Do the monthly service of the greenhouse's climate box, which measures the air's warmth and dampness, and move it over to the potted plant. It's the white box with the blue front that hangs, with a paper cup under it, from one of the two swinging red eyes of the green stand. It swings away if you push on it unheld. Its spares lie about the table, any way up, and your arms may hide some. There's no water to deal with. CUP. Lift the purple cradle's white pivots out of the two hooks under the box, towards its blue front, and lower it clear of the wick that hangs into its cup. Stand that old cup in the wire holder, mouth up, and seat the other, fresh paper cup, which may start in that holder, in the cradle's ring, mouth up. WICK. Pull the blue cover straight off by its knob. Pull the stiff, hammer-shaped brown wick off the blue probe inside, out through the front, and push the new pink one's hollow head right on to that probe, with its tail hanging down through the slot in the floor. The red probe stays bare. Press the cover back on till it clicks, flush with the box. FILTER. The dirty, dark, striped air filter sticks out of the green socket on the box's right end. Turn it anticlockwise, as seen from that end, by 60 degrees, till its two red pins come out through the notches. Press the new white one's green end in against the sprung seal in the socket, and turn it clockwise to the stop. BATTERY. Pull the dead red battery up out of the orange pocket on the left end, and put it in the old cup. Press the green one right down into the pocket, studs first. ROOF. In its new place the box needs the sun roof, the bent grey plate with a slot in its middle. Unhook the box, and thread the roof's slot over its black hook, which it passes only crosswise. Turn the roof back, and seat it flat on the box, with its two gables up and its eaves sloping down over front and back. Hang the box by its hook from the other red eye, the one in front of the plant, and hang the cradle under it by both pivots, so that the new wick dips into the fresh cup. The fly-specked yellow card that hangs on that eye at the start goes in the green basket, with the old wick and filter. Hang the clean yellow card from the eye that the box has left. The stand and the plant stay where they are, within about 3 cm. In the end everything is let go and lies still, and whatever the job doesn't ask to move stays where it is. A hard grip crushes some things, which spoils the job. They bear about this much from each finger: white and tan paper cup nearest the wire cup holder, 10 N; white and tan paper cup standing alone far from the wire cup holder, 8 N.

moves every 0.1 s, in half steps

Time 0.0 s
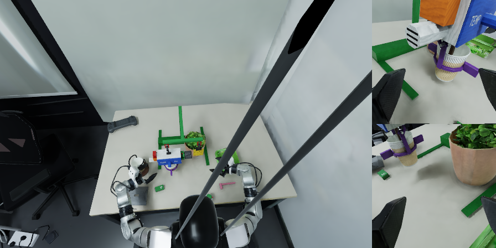C552 R533728354414533539545515588082e574717289 L450718344572514568569477431083e439720271

R489480491506514497473
R478460482510528496473
R466438471516536497485
R465430473517540495500
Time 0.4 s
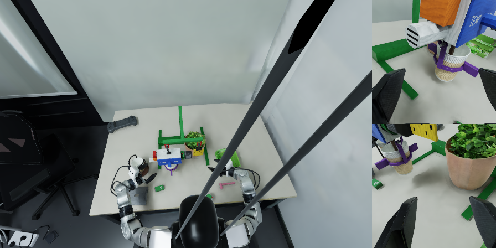C552 R529722351422532554559508580056e572720287 L450718344572514568569477431083e439720271

R469436472516540494500
R472444472515542492500
R474448477516542494500
R476454479514542495500
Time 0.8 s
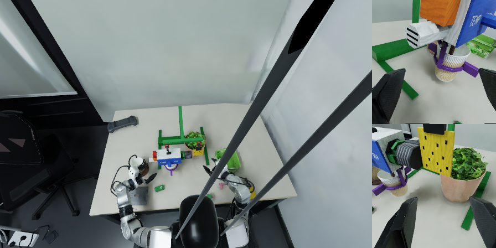C552 R524710348440526576578499562056e562725291 L450718344572514568569477431083e439720271

R477464486514540495500
R468464486514534498500
R465466494515534502500
R463468498517532501500
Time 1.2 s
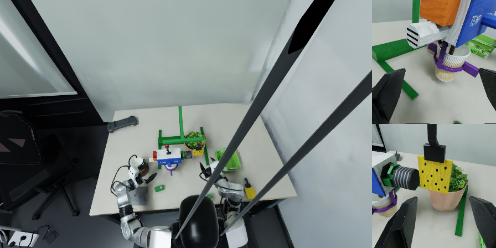C552 R520702347460517590591494541056e552725295 L450718344572514568569477431083e439720271

R467470508518534502500e463502507
R470470514521536505500e476500503
R471470518522538507500
R468470518524536508500
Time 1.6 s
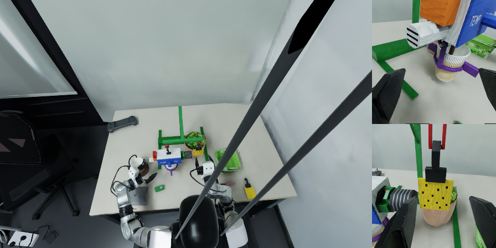C552 R517697350481505598598494519056e547725296 L450718344572514568569477431083e439720271

R477480513515524505500
R487494506508512500500
R493500501
R493500498
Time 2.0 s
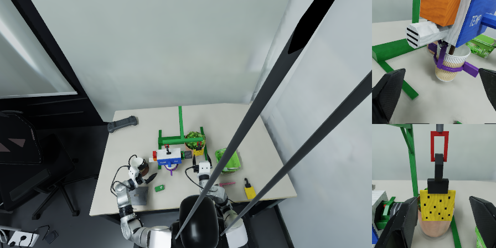C552 R515694351489499599599494510056e544725296 L450718344572514568569477431083e439720271

R493502498
R493504498
R494502500
hold
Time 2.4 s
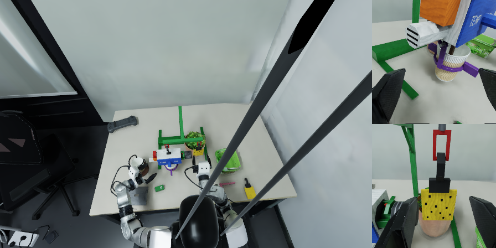C552 R515695351489499599599494511056e544725296 L450718344572514568569477431083e439720271

hold
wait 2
R496500514500498503500
R494502527503498506500
R494502532504498507500
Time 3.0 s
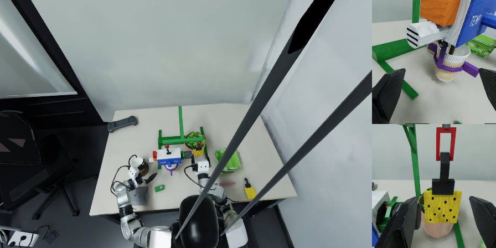C552 R514695354488499599599496512056e544725297 L450718344572514568569477431083e439720271

R497500527503500506500
R498500521
R500498518
R500496518
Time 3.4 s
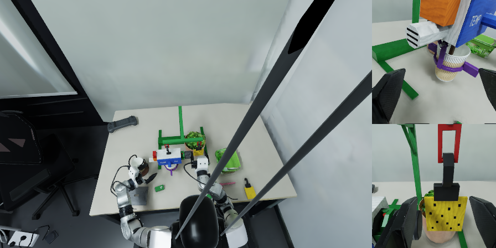C552 R513696357487499599599497513056e545724297 L450718344572514568569477431083e439720271

R503498519
R503498519
R503496516
R502496509
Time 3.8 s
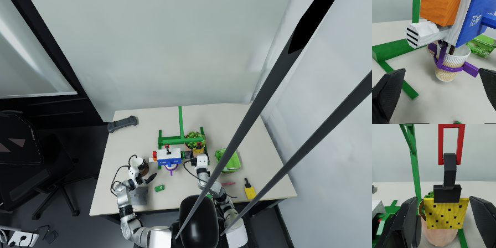C552 R512696360487499599599497513056e545724298 L450718344572514568569477431083e439720271

R504496504
R504496502503502500460
R504496502503502500460
R504496502501502501460
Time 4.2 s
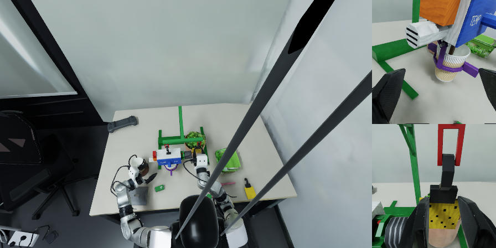C552 R512696360488498599599497512029e545724298 L450718344572514568569477431083e439720271

R504496502501500501472
R503498500501500501472
R503498500501500501472
hold
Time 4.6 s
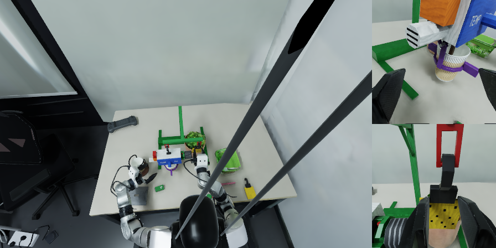C552 R513695361488498599599497512029e545723298 L450718344572514568569477431083e439720271

hold
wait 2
R500486500
R500472500
R499476501
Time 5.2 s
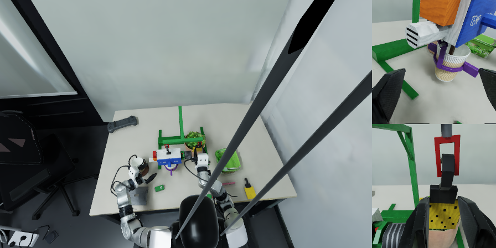C552 R513693361489497599599497511029e545722299 L450718344572514568569477431083e439720271

R497490500
hold
hold
hold
R496500498
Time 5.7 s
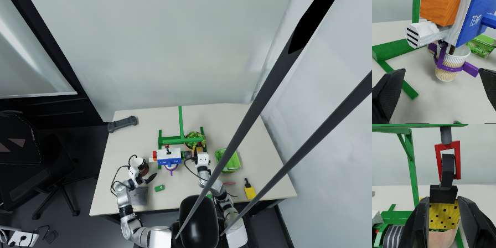C552 R513692361489497599599497511029e544722300 L450718344572514568569477431083e439720271

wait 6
R496500498
R493502495
R493502495
R494502497
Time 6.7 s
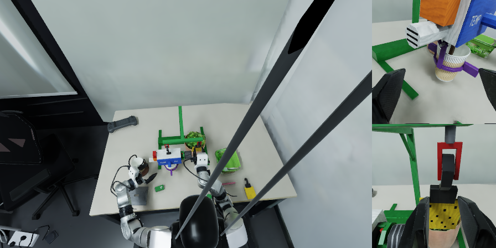C552 R512692360488498599599497512029e544722300 L450718344572514568569477431083e439720271

hold
hold
R499502493
R499502487
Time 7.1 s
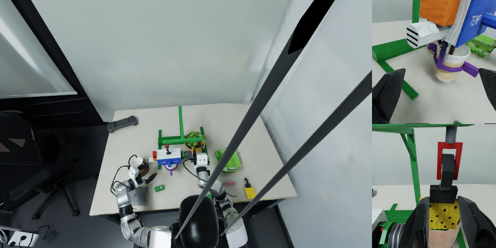C552 R512692360488497599599497511029e544722300 L450718344572514568569477431083e439720271

R499502487
R501504486
R501504486
R501504486
